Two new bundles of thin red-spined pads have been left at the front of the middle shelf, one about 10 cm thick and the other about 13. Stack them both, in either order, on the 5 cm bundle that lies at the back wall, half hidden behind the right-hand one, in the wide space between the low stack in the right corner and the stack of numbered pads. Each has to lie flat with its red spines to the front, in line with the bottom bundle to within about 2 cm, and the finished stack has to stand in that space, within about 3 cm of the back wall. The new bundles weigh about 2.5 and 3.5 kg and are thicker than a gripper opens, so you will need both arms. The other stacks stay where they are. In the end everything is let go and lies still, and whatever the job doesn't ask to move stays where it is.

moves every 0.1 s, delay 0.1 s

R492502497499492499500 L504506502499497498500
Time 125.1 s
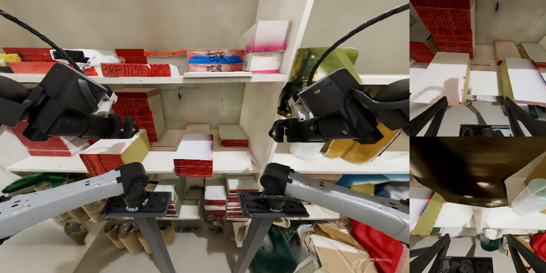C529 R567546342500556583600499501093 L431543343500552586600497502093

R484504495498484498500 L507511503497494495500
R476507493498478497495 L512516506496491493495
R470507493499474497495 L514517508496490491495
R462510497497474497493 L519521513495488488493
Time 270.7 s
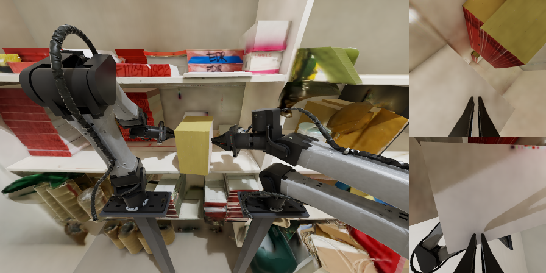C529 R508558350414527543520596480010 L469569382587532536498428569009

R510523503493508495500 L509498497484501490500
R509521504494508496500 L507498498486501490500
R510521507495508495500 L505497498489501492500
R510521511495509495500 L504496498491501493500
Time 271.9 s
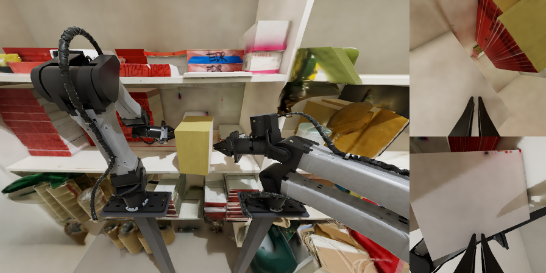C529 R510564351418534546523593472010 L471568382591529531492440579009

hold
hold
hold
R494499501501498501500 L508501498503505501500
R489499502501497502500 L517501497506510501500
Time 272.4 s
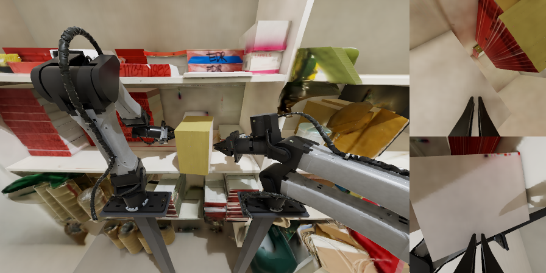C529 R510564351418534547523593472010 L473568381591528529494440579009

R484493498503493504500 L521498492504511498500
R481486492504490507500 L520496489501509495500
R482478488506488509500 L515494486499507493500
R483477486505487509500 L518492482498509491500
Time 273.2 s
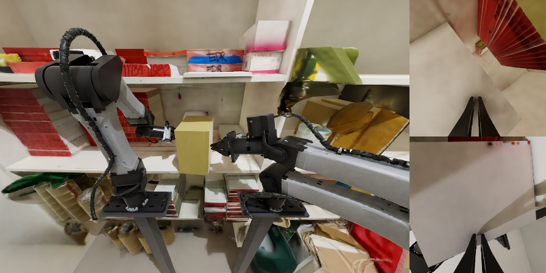C529 R506564350415532543521593471010 L476568381593528524500435576009

R478474485503489512500 L524491479510514492500
R478473487503490512500 L524492477511514493500
R500500500500500500500 L500500500500500500500
R500500500500500500500 L500500500500500500500
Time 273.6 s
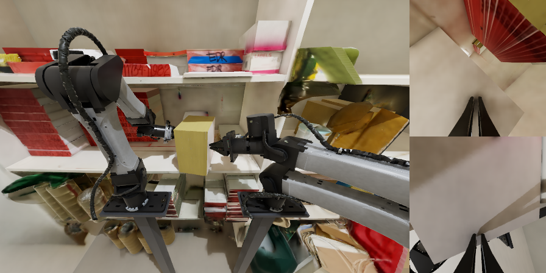C529 R505563349414531542519594470010 L477567381593527524503427569009

R503501502 L501500498
L502500498
R499501498 L502500498
R499501498 L501500498
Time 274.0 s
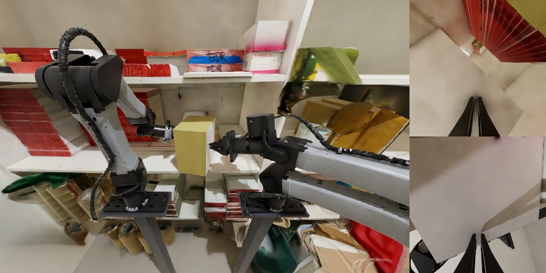C529 R505563350415530543518594471010 L477567381593527524503428569009

R494496494502495502500 L507498491499503498500
R489491491503492504500 L512497485499506496500
R487487489504490505500 L516495480497508494500
R487484488504489506500 L519493476495509492500
R487483488504490507500 L520492473496511491500
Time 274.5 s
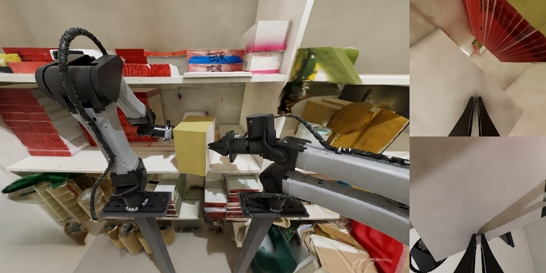C529 R505563349413529541518594471010 L477567381593527524503428569009

R485480487504489508500 L522491471496512490500
R484479487504489508500 L523491471497512490500
R483479487503490509500 L523492471497512490500
R484478489503491509500 L523492471498513490500
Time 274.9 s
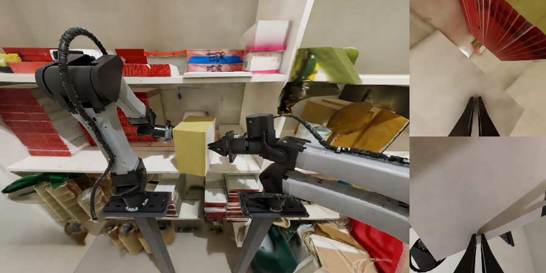C529 R503562348412529538518594471010 L477567381594527523506424565009

R485478491502493509500 L523492470499513491500
R486478493503495509500 L523492471499513491500
R487477495503496509500 L523493471498512491500
R487477497503498509500 L522493471499512491500
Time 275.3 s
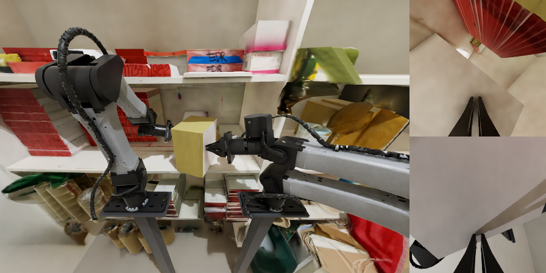C529 R501562346411529534518594470010 L478567381594526522508421560009

R488477500503499509500 L522494471499512491500
R488477501503500509500 L522494471500512491500
R500500500500500500500 L500500500500500500500
R500500500500500500500 L500500500500500500500
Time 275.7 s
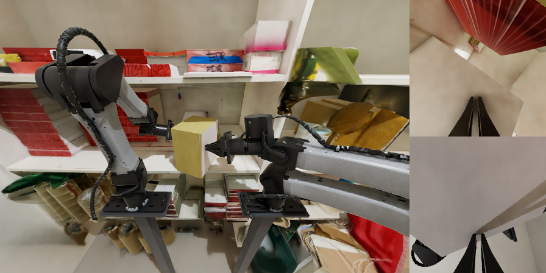C529 R500561345410527534516594469010 L479566381594526521510417555009

R508502501 L501500498
R506502499 L501500498
R504503498 L501500498
R500504497 L501500498
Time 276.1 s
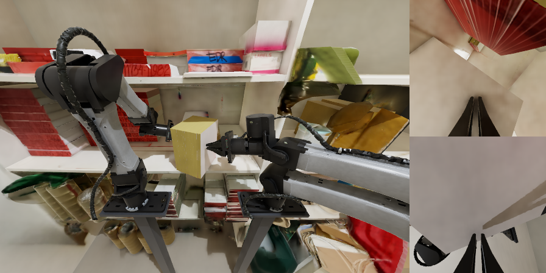C529 R503561346411526536515594469010 L479566381594526521510418556009

R499503497 L501500498
R499502498 L501500498
R499502498 L501500498
R497502498 L506499492498503498500
R495502498499497499500 L511499486496505496500
R495502498 L513498481495506495500
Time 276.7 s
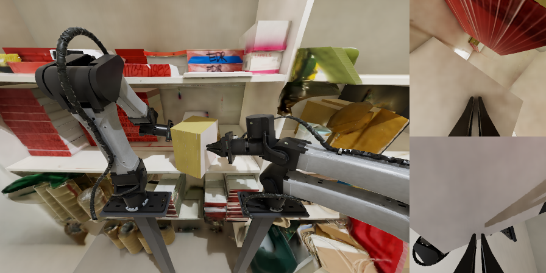C529 R502563345411529534518593468010 L479566381594526521510418556009

R495499497500497501500 L516498477493508493500
R495493498501498503500 L517497475494509493500
R494492498501499504500 L519497472495510492500
R493492499500500504500 L520497472497511492500
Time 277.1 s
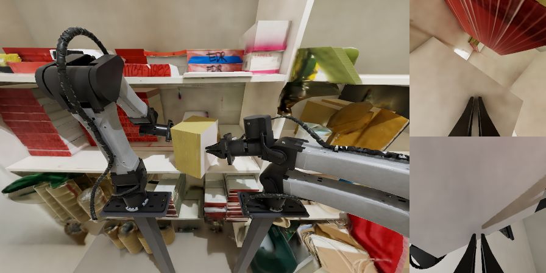C529 R501564344410529532519593467010 L479566381594526521510417555009

R492493500498502504500 L520497472499511492500
R492493502497504504500 L521497472499512492500
R493493503497505504500 L521497472499512492500
R494492504497505505500 L521498471497512492500
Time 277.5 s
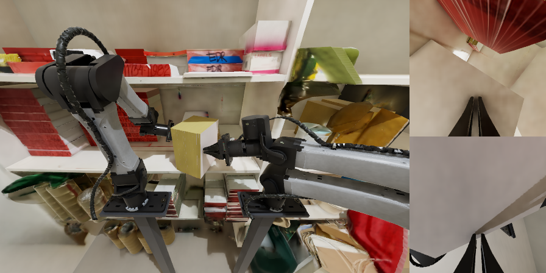C529 R499564343409530530518592465010 L480566381594525521512414550009

R500500500500500500500 L500500500500500500500
R500500500 L500500500500500500500
hold
hold
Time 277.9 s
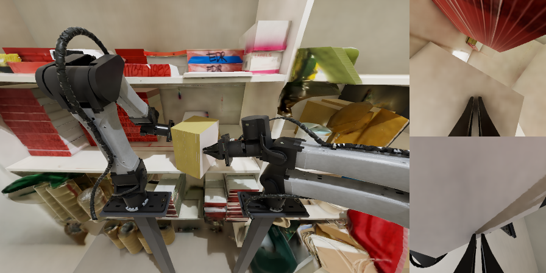C529 R499564343410530530518592465010 L480566381595525520513413547009

hold
hold
hold
R499493503501501502500 L507499490497503498500
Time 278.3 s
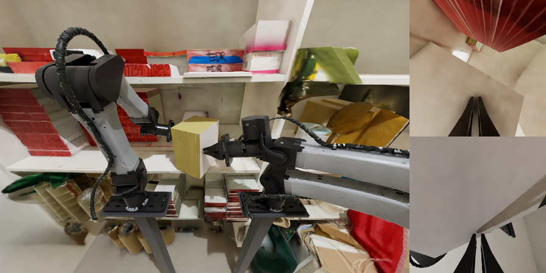C529 R500564343409530530519592465010 L480566381595525520513413547009

R497488505502502503500 L512499482494506496500
R497485506503502504500 L515498476492507494500
R496482507504502505500 L517497471490509492500
R495479508504503506500 L519497469490510492500
R493476508503504507500 L520496467491511491500
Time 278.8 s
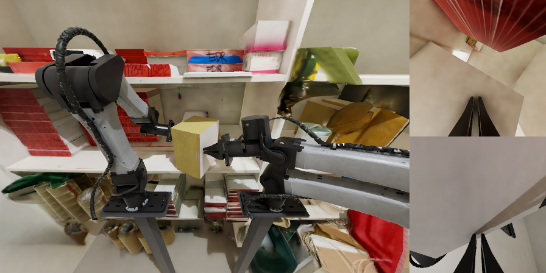C529 R499564343410530531518592465010 L480566381595525520513413547009

R491475509502506507500 L521496467493511492500
R489473511502508508500 L522496467494512492500
R488473512502509509500 L522496467494512492500
R500500500500500500500 L500500500500500500500
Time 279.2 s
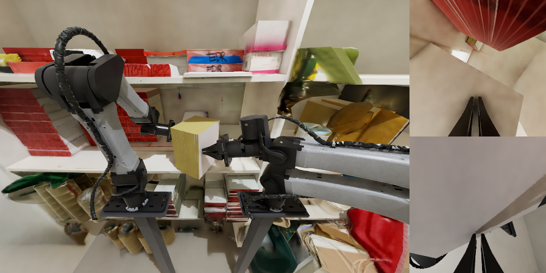C529 R499563342409530530518592464010 L481566381595526519515412544009

R500500500500500500500 L500500500500500500500
R506504501 L496500500
R504504500 L496500500
R503503499 L496500499
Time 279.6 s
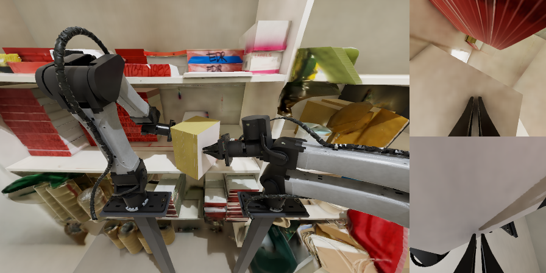C529 R500563343410529532517592464010 L481566381595526518515412545009

R500502498 L497500499
R500501498 L497500500
L497500501
L497500501
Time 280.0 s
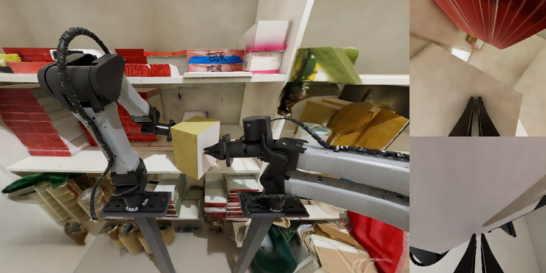C529 R500564342410530531518592464010 L481566380595526518515412545009

L498500501
hold
hold
hold
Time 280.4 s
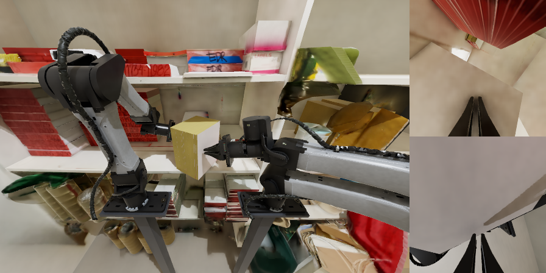C529 R500564342410530531518592464010 L481565380595525517515412545009

R506506503496503495500 L493504500496496503500
R513514506491506489500 L487508498492492507500
R520518509487509485500 L481512497488488510500
R523517510486511483500 L478515496487486514500
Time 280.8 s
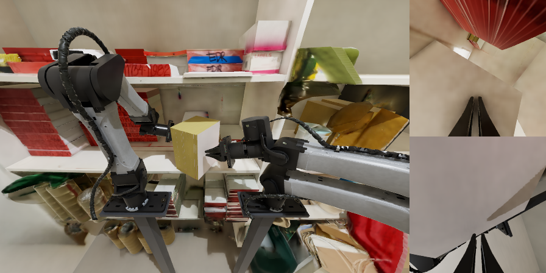C529 R503568344414538533523587457010 L479566380594527519514415551009

R524518511486512482500 L476518493484486516500
R525519511486513482500 L475522490482485517500
R526519516486515482500 L475524486479485518500
R526516520488516482500 L476525483478485518500
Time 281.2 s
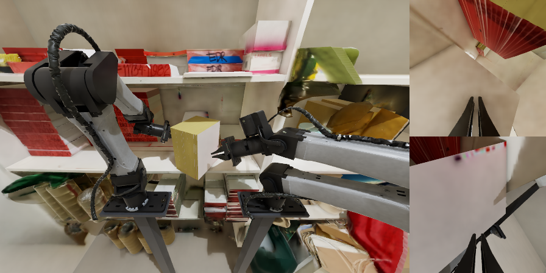C529 R511574348428559536531573439010 L472569377587542526516426566009

R525514524489516483500 L476525479477486519500
R524512526491516484500 L476527475476486519500
R523510528492515485500 L476526472475487519500
R522508530493515485500 L476526469475487519500
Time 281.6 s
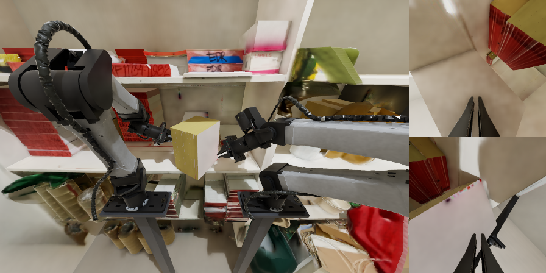C529 R516579354442573537531561427010 L468573372579556526517440578009

R521507533493514486500 L476526467474487519500
R520507534494514487500 L476525464474488519500
R519508537494513489500 L478524460473489519500
R517508539495511491500 L480523456472490518500
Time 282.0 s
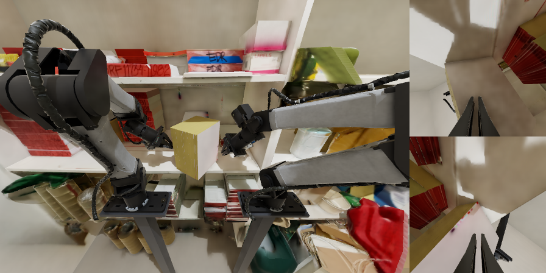C529 R522583363458584534528548417010 L463577364569570519516460590009

R508505541497506496500 L488520456474492514500
R500502539500501500500 L495517459476495511500
R494500534501497503500 L499514465480497508500
R492499528502496504500 L500512470484498507500
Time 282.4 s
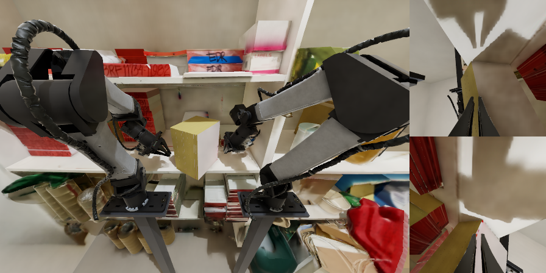C529 R524587374463588531526541413010 L463580354564577507514480597009

R488497521502494504500 L501509478488499506500
R487497514503493503500 L501507484492499505500
R487496510503492503500 L501506489494500504500
R488497508502493502500 L501506491496499503500
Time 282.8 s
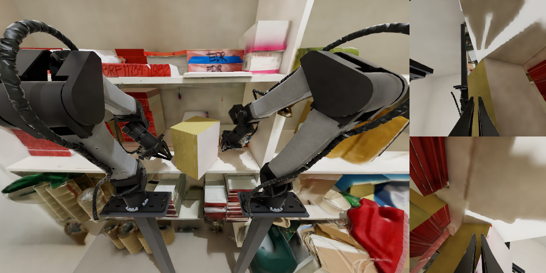C529 R522588378459586529529543415010 L465580351564577501515486598009

R488497508502493502500 L502506491496500502500
R487498508502493502500 L503505492497500502500
R486498507502493502500 L504504494497500501500
R489498506501494502500 L502504495497499502500
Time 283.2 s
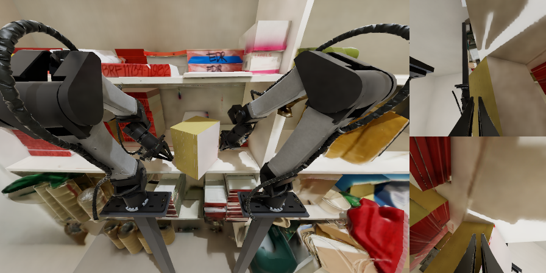C529 R519588379455585527534545417010 L467580349566575499516487598009

R492497505501496501500 L500505496498498503500
R495496505 L498505496498498503500
R496497504 L497506496498498503500
R496497504 L497505497499499504500
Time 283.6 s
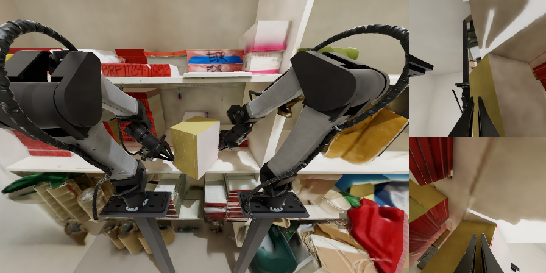C529 R518588379454585527536545418010 L468580349566575499516488598009

R496497504 L496506497499499504500
R497498503 L496505498499499504500
R498499501 L496505498499499504500
L496504499499500503500
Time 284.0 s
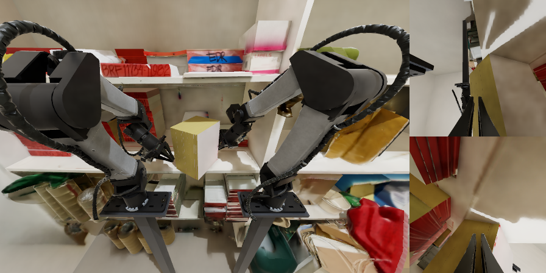C529 R518587380454584527536546419010 L467581348565576499515489598009

L497503499
L498501500
hold
hold
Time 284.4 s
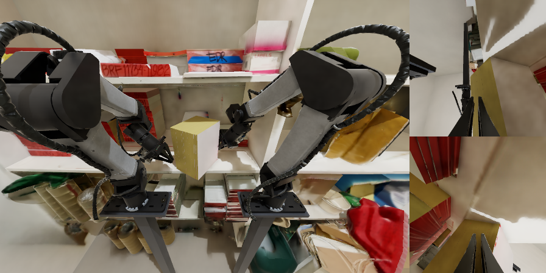C529 R517587380453584527537546419010 L467582348564577498515490598009

hold
hold
R496501493491499508500 L505500507504501498500
R492501486483498516500 L509499514507503495500
R488503470477496517500 L510495527514503494500
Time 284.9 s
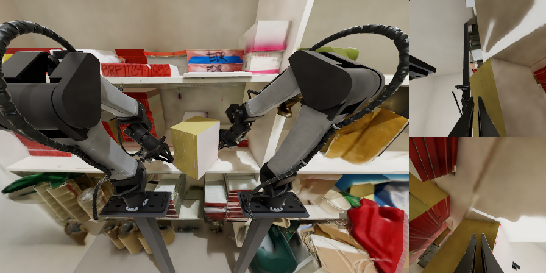C529 R516588379449583521535543417010 L467582349564577499516488598009

R486504455475495515500 L510490537519501493500
R485501448476493512500 L508485541522500493500
R486501444475493511500 L507481541522500494500
R485500441474491511500 L506480539521500494500
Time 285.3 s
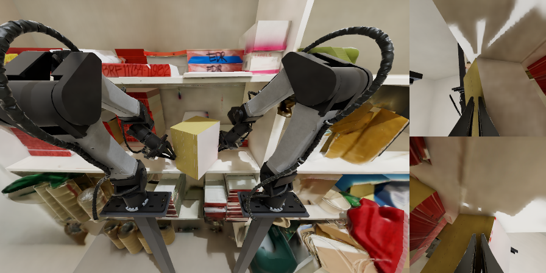C529 R515588376443581514533538414010 L468582354565576504517480596009

R485500436473490512500 L506479542523500494500
R485499435473489512500 L505478543523500494500
R485499434474488511500 L504478545523500495500
R485498434474488511500 L504478546524499495500
R484497433475487511500 L503478547524499495500
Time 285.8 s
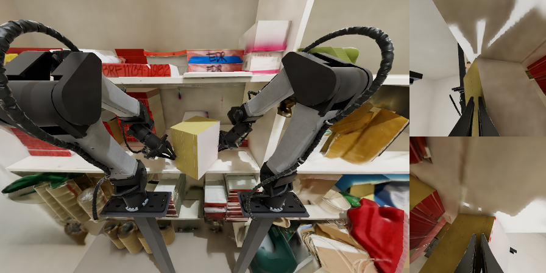C529 R515588376443581513536538415010 L468582354565576504517480596009

R484496432475487511500 L502478548524499496500
R484496431475486511500 L502477550525499496500
R483495431475486512500 L502477551525499496500
R482494432476486512500 L501477551525499496500
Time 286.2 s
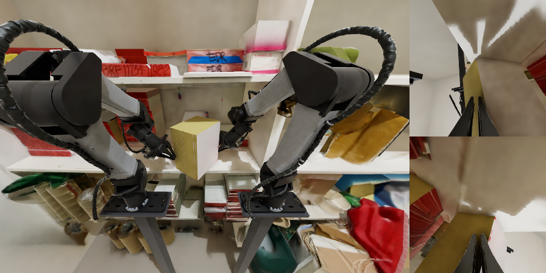C529 R515588375444582512539539416010 L468582354565576504517480596009

R482494433476486512500 L501477553526499496500
R481493433476486512500 L501477553526499497500
R480493434477486513500 L502477554527500497500
R480492434477486513500 L502476555527500497500
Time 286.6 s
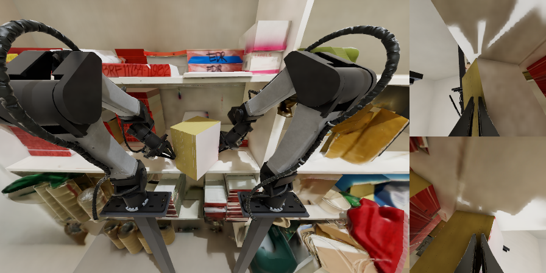C529 R516588373444582510542539418010 L467582354564576504517480596009

R479492435477486513500 L502476556528500496500
R478491435478486514500 L502476557528500496500
R477491436478485514500 L503476557529500496500
R477490436478485515500 L503475558529500496500
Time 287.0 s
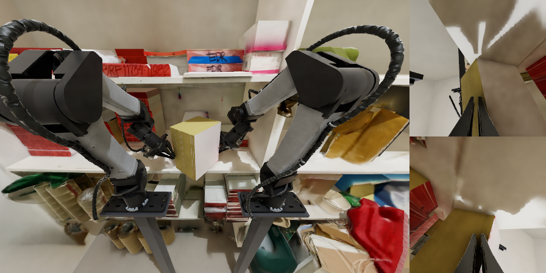C529 R516587372444583509545539420010 L467582355563577504518481596009

R476490436478485515500 L504475559530501495500
R475489435478485515500 L504475560530501495500
R475488435477485516500 L505474561531501495500
R474488436478485516500 L506474561532502495500
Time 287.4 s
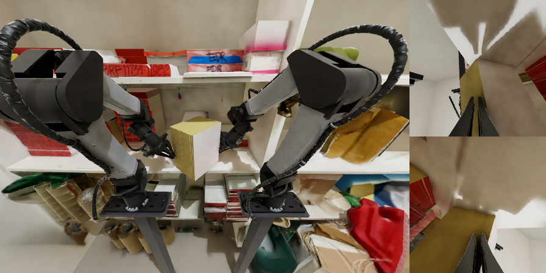C529 R515587371445583508549540423010 L467582356563578504518481596009

R473487437478485517500 L507473561532502494500
R473487437478485518500 L508473561532502494500
R472486438478485518500 L509473561532503494500
R471486439478485519500 L510472561532503493500
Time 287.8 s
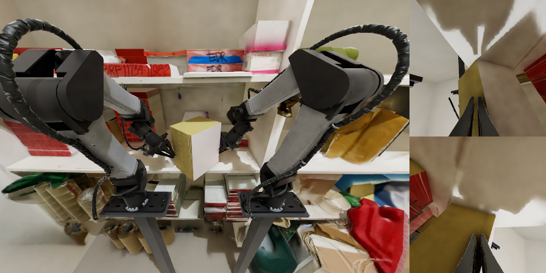C529 R515587370445583507553541425010 L466582357561579505519480596009

R471485438478485519500 L511472562532503493500
R470484438478485519500 L512472562533503492500
R469484438478485520500 L513472562533504492500
R469483440479485520500 L514471562533504491500
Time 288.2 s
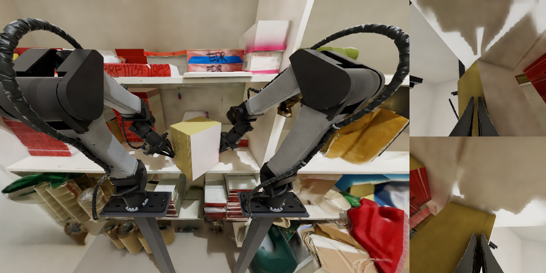C529 R515587369445583506555541427010 L466582358560580505520479596008

R468483441479485521500 L515471562533505490500
R467482441479485521500 L516471563533505490500
R466481441480484522500 L518471563533505489500
R465480441480484522500 L519470564534506489500
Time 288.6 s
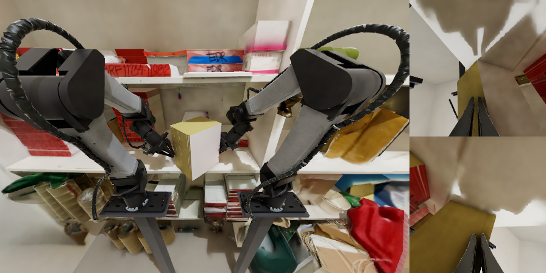C529 R515587369446584506557542429010 L466582358559580504521480596008

R464480441480484523500 L519471564535506489500
R463479441480483524500 L520471564535506488500
R462479441480483524500 L521471564535506488500
R461478441480482525500 L522471564535506488500
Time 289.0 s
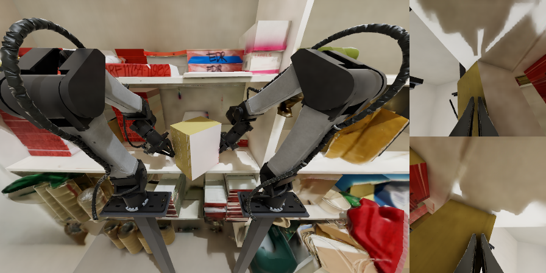C529 R515586369446584506559543431010 L466583358559581503522480596008

R460478441481482525500 L522471565535507487500
R459477441481481525500 L523472565535507487500
R458477441482480526500 L524472565535507486500
R457476440482479526500 L525471566535507486500
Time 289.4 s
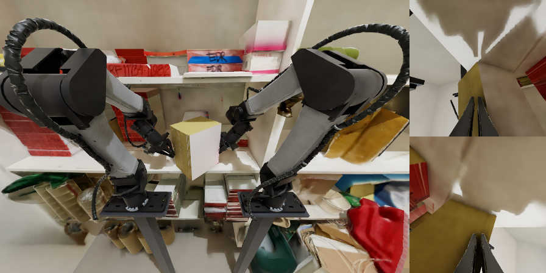C529 R515586369447584506559543431010 L466583358558582502524481595008

R456476440483479527500 L526471566535507485500
R455476440483478527500 L527471566535507485500
R500500500500500500500 L500500500500500500500
R500500500500500500500 L500500500500500500500
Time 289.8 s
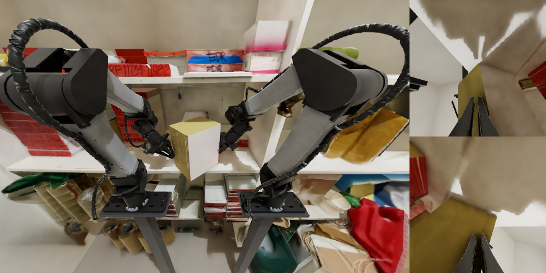C529 R514586368447584506561543433010 L465584358556583500525484595009

R498499497 L497496500
R498500496 L497496502
R498500496 L498496502
R498500496 L499496501
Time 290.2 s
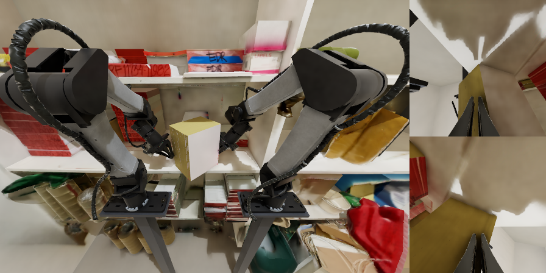C529 R514586368447584506561543433010 L464584358556583500525483595009

R498500496 L500496501
R498500496 L500496501
R498499496498500502500 L492493497507499506500
R499499497497501502500 L483490493512499513500
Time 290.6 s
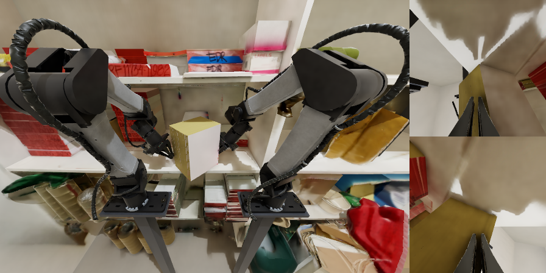C529 R514586368447584506561543433010 L464584358555583501525483595009

R500499498497502503500 L482487491522503520500
R500499498496502504500 L485489488526508523500
R501499498496503504500 L491491489529513523500
R501498499495504505500 L494491494530515522500
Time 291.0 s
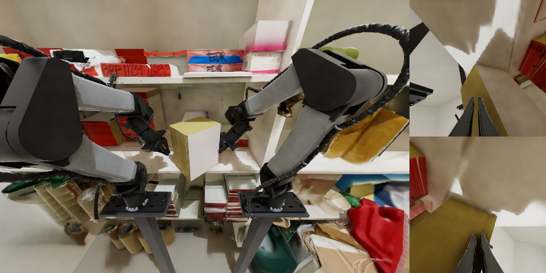C529 R514586368446584505560543432010 L461577355540588524536461584009

R501498499495504504500 L496490499533515519500
R501498499495505504500 L498488504535515517500
R501498499496504504500 L503486511535513512500
R502498500497503503500 L507483517533512507500
